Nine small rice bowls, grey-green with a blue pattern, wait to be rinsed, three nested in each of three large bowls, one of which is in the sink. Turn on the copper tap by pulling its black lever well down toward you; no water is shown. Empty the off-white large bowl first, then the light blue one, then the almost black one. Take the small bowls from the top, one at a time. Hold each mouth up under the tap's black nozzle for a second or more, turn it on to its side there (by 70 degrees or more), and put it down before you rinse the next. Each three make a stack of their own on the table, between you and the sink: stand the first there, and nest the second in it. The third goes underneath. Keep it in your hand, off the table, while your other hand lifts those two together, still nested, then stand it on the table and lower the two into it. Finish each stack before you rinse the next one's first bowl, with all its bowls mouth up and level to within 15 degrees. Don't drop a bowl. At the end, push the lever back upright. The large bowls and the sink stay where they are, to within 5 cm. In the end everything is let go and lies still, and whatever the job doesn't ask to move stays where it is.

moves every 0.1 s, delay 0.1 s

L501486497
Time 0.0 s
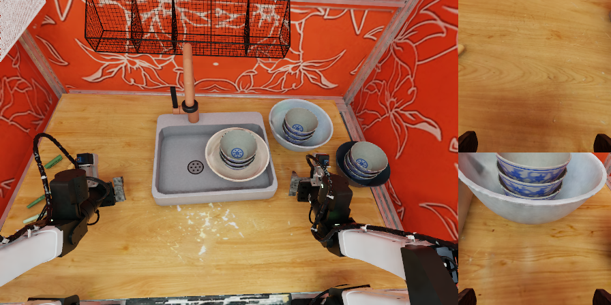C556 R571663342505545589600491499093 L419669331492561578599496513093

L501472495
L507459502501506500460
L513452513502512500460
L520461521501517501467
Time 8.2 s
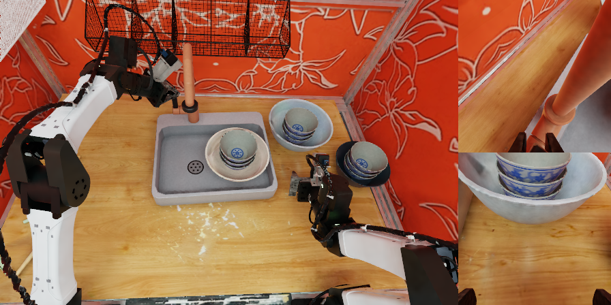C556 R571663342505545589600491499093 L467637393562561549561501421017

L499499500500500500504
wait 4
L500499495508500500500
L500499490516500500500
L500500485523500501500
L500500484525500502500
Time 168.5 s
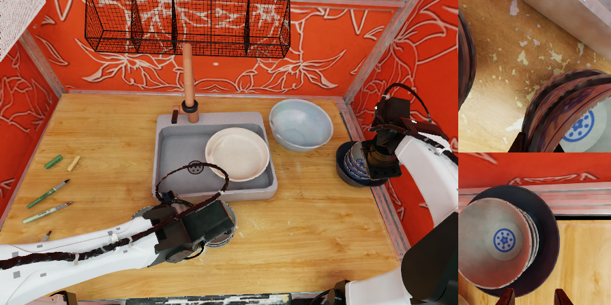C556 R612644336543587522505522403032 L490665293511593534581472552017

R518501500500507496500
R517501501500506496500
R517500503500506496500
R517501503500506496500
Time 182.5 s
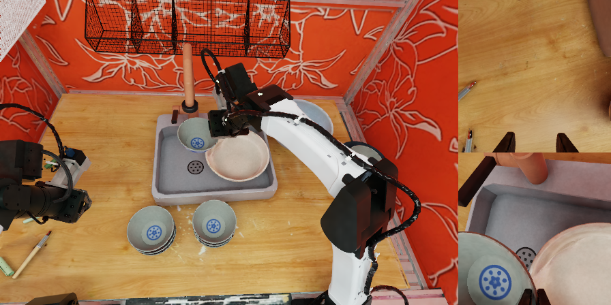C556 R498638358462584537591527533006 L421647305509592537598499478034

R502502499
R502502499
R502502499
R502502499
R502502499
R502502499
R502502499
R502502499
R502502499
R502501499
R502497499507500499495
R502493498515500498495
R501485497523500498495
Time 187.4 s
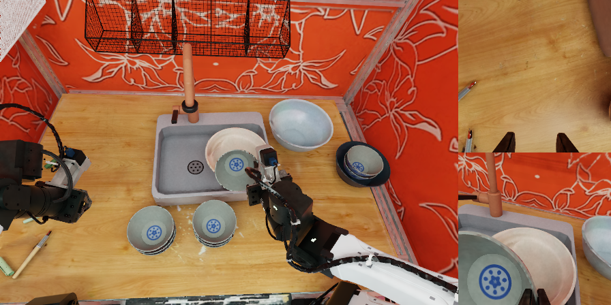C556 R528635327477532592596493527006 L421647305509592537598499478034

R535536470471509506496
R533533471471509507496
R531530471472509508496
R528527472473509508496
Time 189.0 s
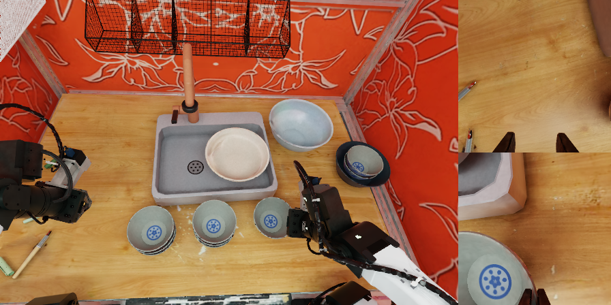C556 R553665306485586549599517501006 L421647305509592537598499478034

R503511495496501501496
R502509497
R501509499
R501510500
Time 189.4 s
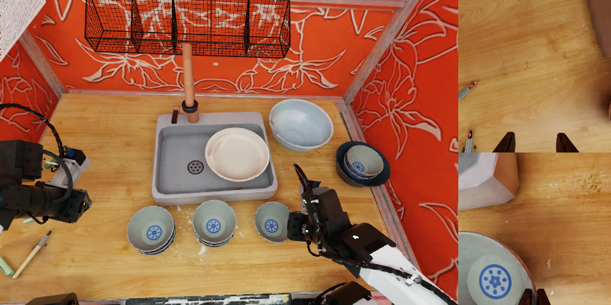C556 R554668305485587546598518499006 L421647305509592537598499478034

R501508500
R500505501
R500502501
hold
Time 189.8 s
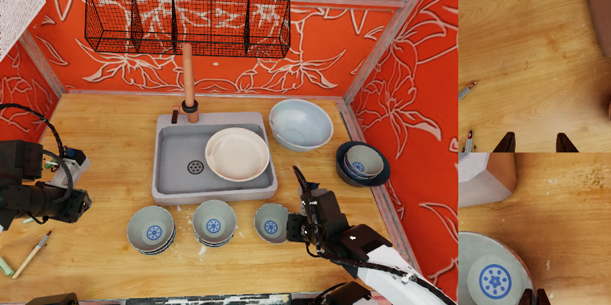C556 R554669305485587546598518499006 L421647305509592537598499478034

R501502499
R501502499
R501502499
R501502499
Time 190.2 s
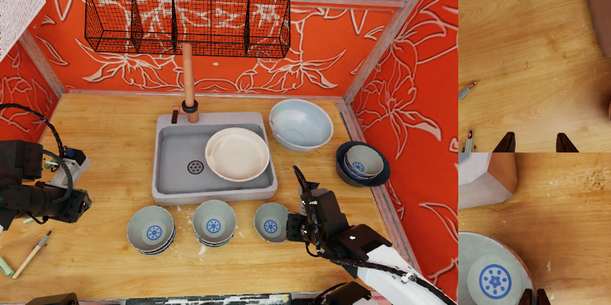C556 R554670305485587546598518499006 L421647305509592537598499478034

hold
hold
R501501499499500500522
R501501499499500499522
R501501499499500499517
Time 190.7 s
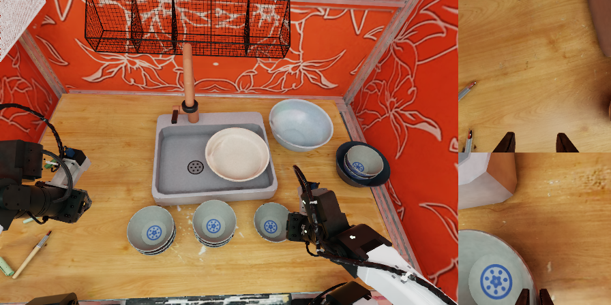C556 R554670305484587546598519499026 L421647305509592537598499478034

R501501498
R501501498
R501501498
R502501498
R502501499
R502500499
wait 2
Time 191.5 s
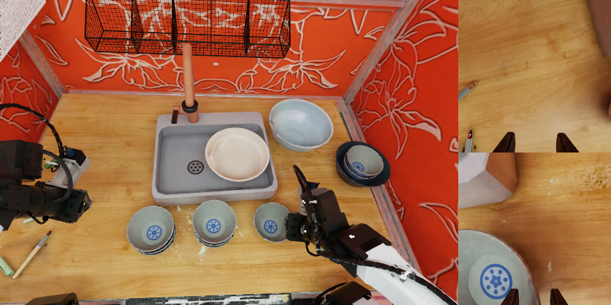C556 R554670305484588545598518499026 L421647305509592537598499478034

hold
hold
R500498501
R499498501
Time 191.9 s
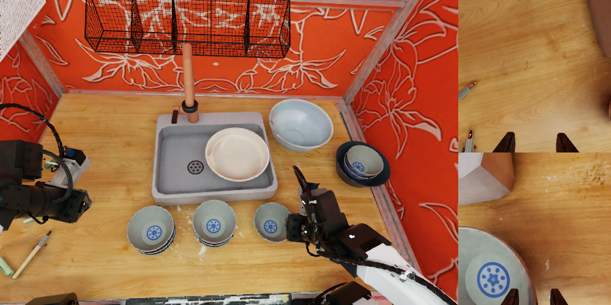C556 R555670305485588545598517498026 L421647305509592537598499478034

R499498501
R500485497
R500472493
R508464495501508501500
R516467496500515501500
R528481499497521500500
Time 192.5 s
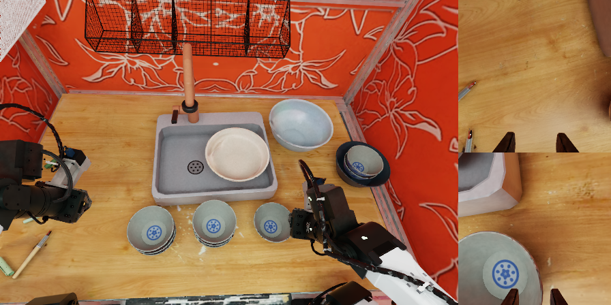C556 R555659305485586550598519496026 L421647305509592537598499478034

R535490503496525500500
R539495509497527500500
R537495513499527500500
R536495516500526501500
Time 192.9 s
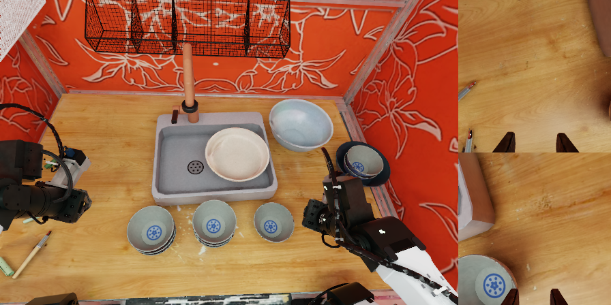C556 R567655308499586550594519470026 L421647305509592537598499478034

R536495517501526501500
R536494519502527501500
R535491521504527501500
R536490523505527501507
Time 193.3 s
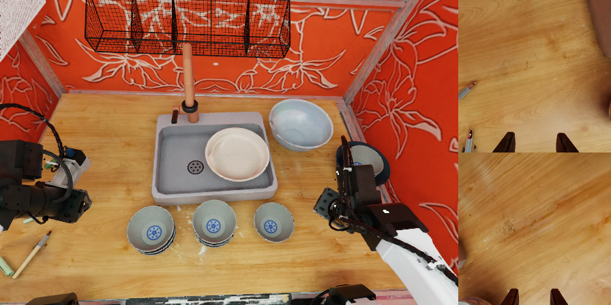C556 R578655313512588546583516446026 L421647305509592537598499478034

R537490524505527501507
R537491523505527500500
R537491523505527500500
R537491522505527500500
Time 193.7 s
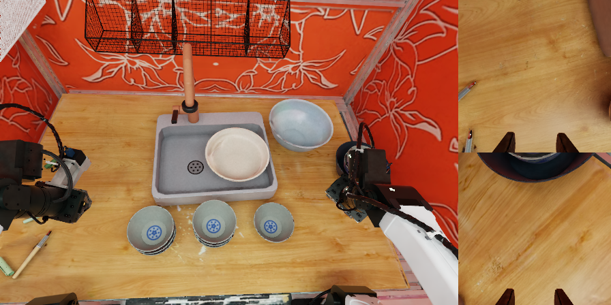C556 R589653320524588542566517427033 L421647305509592537598499478034

R538491522505528500500
R538491522505528500500
R538492521505529500500
R539492519504529499500
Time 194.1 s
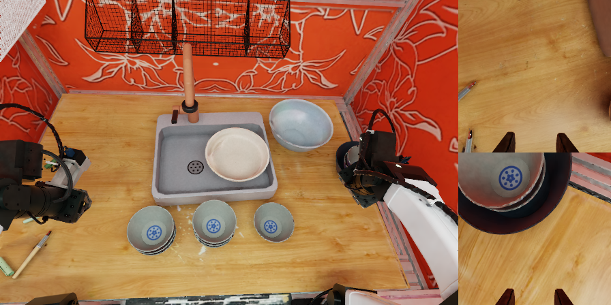C556 R600651327534587536544519412033 L421647305509592537598499478034

R538493517503529499500
R527496509502521499500
R524499504501519500500
R521500501500518500500
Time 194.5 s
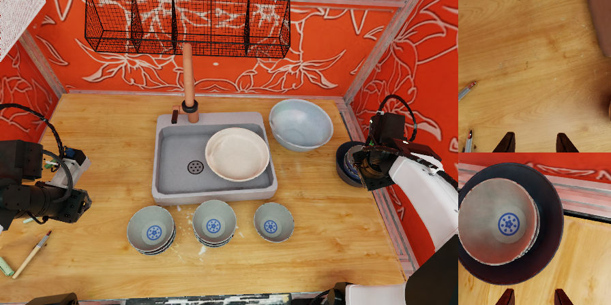C556 R609648334541586531525522406033 L421647305509592537598499478034

R523499504500518500500
R518501503499515500500
R515503500499513500500
R513504498499511500500
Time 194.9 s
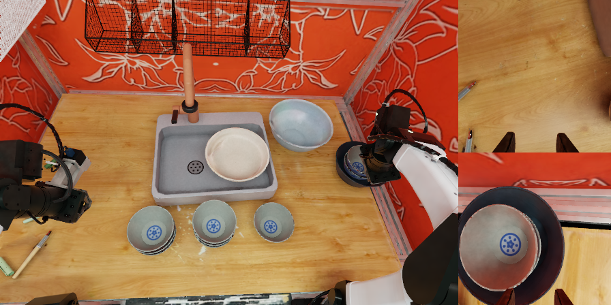C556 R614648337544586526511523403033 L421647305509592537598499478034

R512505498499511499500
R512505499499510499500
R511505499498509499500
R512504499498509499500
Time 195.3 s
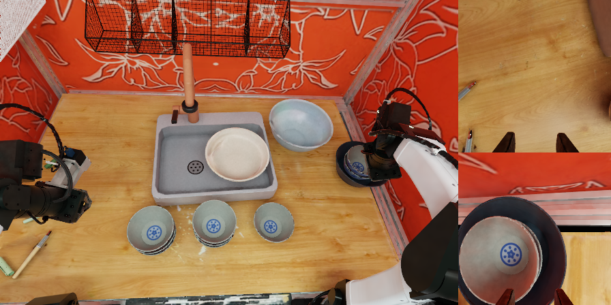C556 R617648338546586523504524403033 L421647305509592537598499478034

R512504499498509499500
R509504497499507499500
R506504495498505499500
R504504494498504499500
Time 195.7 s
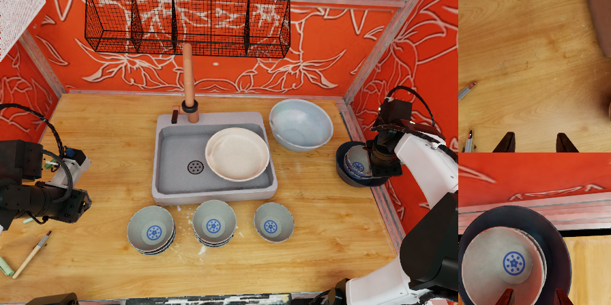C556 R619648339547586521500524403033 L421647305509592537598499478034

R503504495498504499500
R503504495498503500500
R503504495498503500500
R503503496498502500500
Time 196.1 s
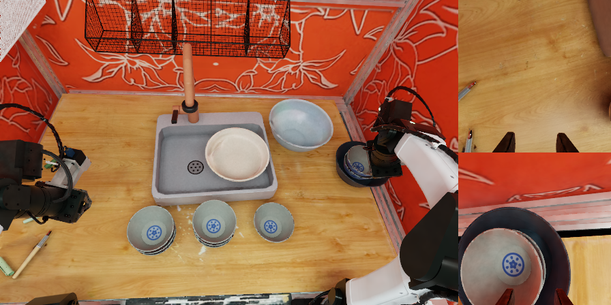C556 R619649339547586520498523403033 L421647305509592537598499478034

R502502497
R501501498
hold
hold
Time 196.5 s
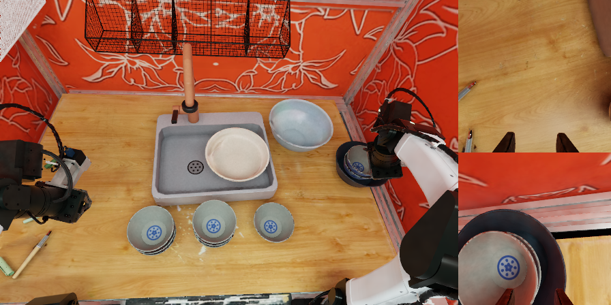C556 R620649338548586518497522402033 L421647305509592537598499478034

hold
R499509503499503501500
R498518506497507502500
R498517505497506502500
R498519504498505502500
R497515502499504502500
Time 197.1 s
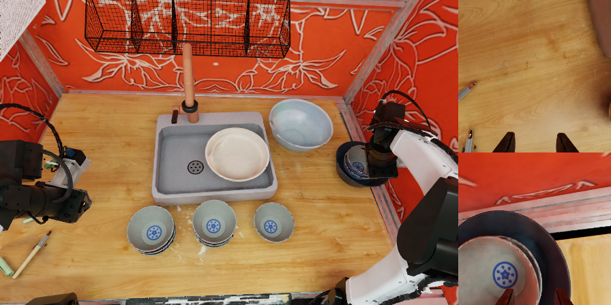C556 R620655339547587512491519402033 L421647305509592537598499478034

R497515503499504501500
R497513503
R497511504
R497508505
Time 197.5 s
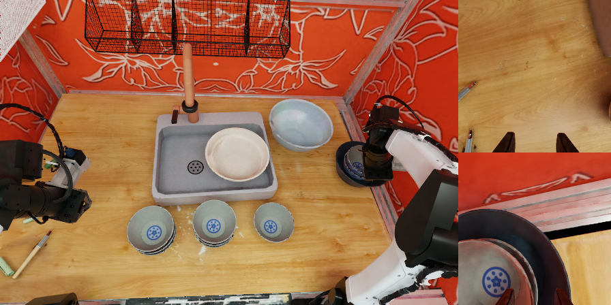C556 R620659339546588508486516402033 L421647305509592537598499478034

R497509506
R496512505
R496514504
R495515503
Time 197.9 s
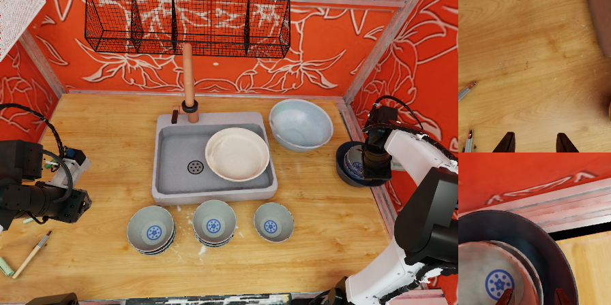C556 R621660340547588510486518403033 L421647305509592537598499478034

R495513501
R494511500
R494509500
R494508499
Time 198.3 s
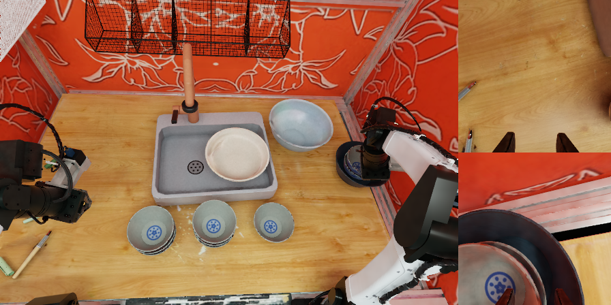C556 R621661341547588510486519403033 L421647305509592537598499478034

R494508499
R494508498
R495507499
R497504500
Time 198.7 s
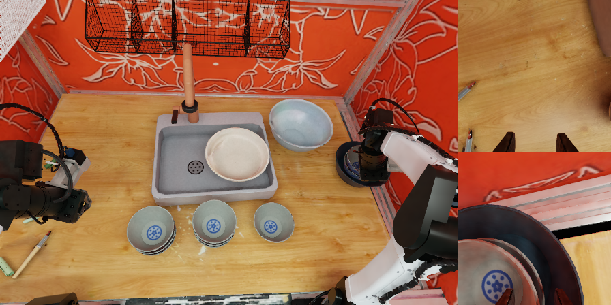C556 R620663341547588510487518402033 L421647305509592537598499478034

hold
hold
hold
hold
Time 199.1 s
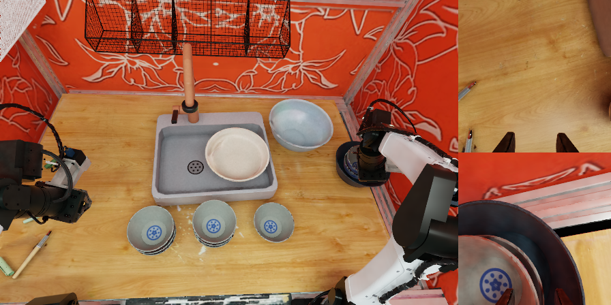C556 R620663341547588510487518402033 L421647305509592537598499478034

R500500499500500500468
R500500499500500500468
R500500499500500500487
R500500497499500501494
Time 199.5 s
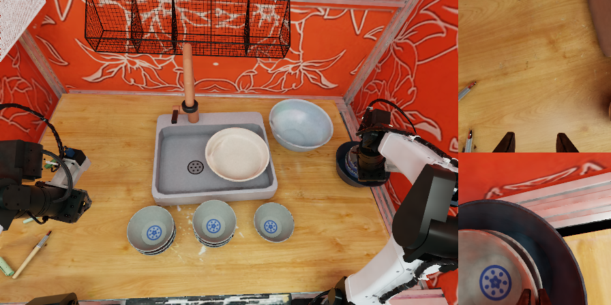C556 R619663341547588510487518403007 L421647305509592537598499478034

R500500498499500501494
R500500498499500501494
R500500498
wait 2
R499491499
R499482499
R498468500
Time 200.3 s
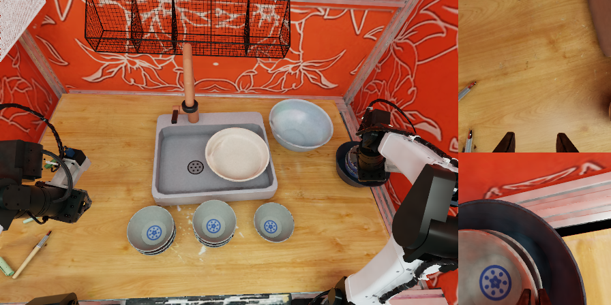C556 R619663340547588508487516402007 L421647305509592537598499478034

R498456502
R492449505505495499494
R486446504506490499494
R473450502507485499494
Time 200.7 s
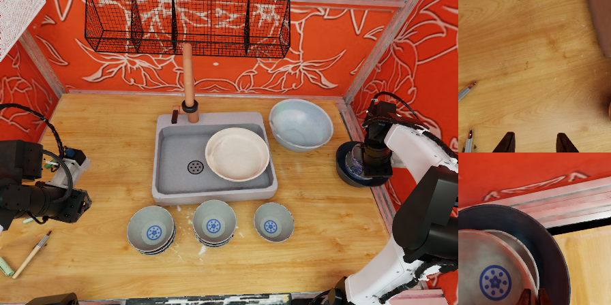C556 R618655338546589506489512401007 L421647305509592537598499478034

R464453505508482500494
R458461507508480500494
R456471506507480500494
R455481504506480500494
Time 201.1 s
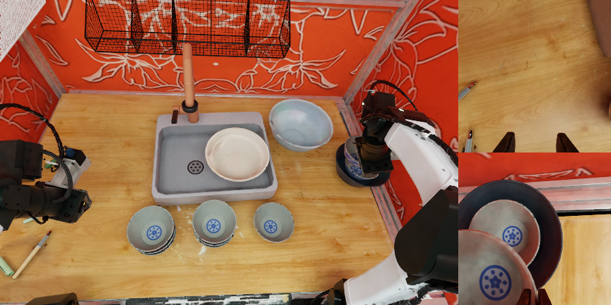C556 R606645338544588517508515401007 L421647305509592537598499478034

R454485504506479501494
R455484506507479501494
R455482508509479502494
R454482511510478502494
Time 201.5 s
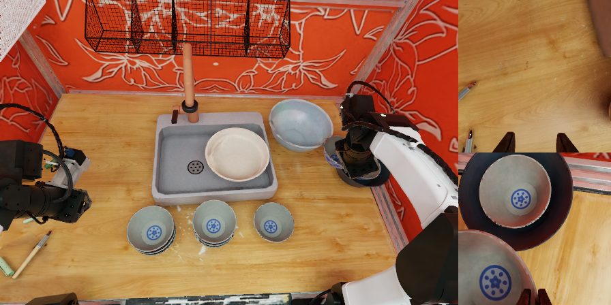C556 R592644336539589524528513405007 L421647305509592537598499478034

R454483512510478502494
R453484515511477502494
R453484517511477503494
R452484518511476503494
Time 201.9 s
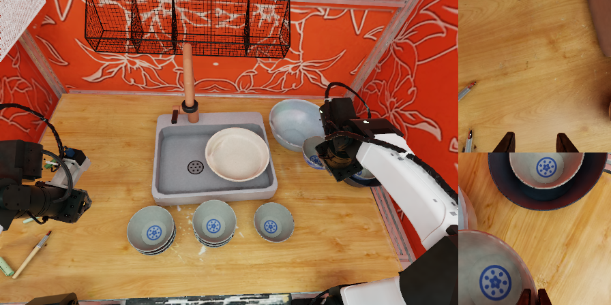C556 R578644336531589532549513414007 L421647305509592537598499478034

R451483520511476504494
R450483520511475504494
R450484521511475504494
R450483522512475505494
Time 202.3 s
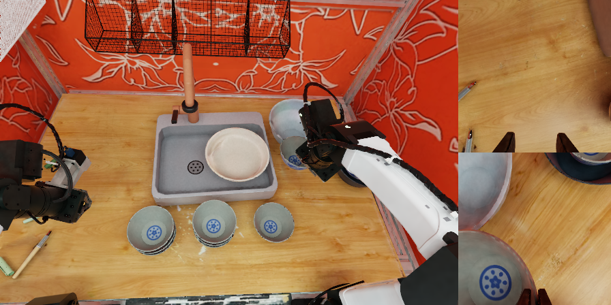C556 R565643337522590539568514428007 L421647305509592537598499478034

R449483523512475505494
R448483525511474506494
R446483526510474506494
R445482529510473506494
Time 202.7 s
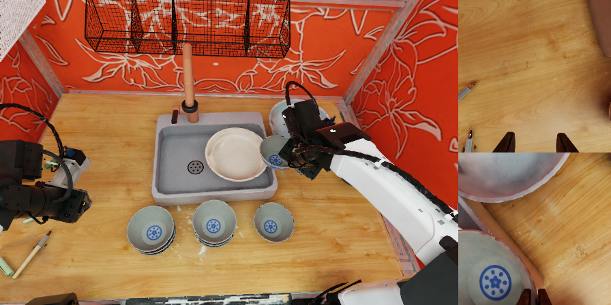C556 R552644339511589543583516447007 L421647305509592537598499478034

R443478531511473506494
R442474532512473507494
R441472532512473508494
R441471532512473508494
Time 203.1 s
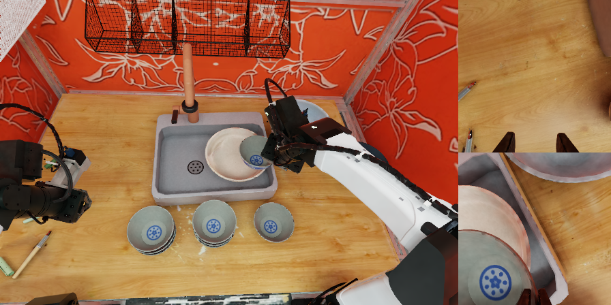C556 R538643343499590544594517469007 L421647305509592537598499478034

R441471531512472508494
R441471530511472508494
R440470529511472509494
R440470529511472509494
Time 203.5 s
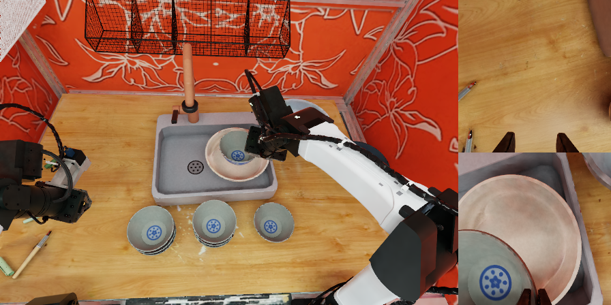C556 R525641348486589544598519493007 L421647305509592537598499478034

R441471526510472508494
R454474519509479508494
R458476516508481508494
R462477513507482507494
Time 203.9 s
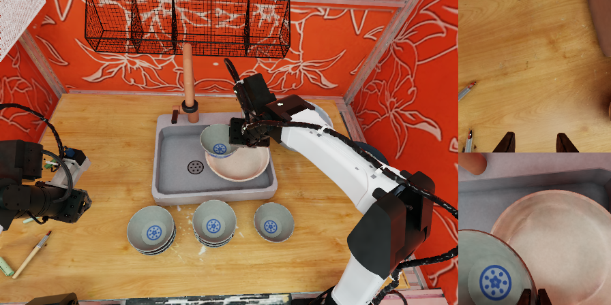C556 R514640353477588542597520513007 L421647305509592537598499478034

R460476515508483508494
R463477513508485508494
R468482509507487508494
R472483509507489508494
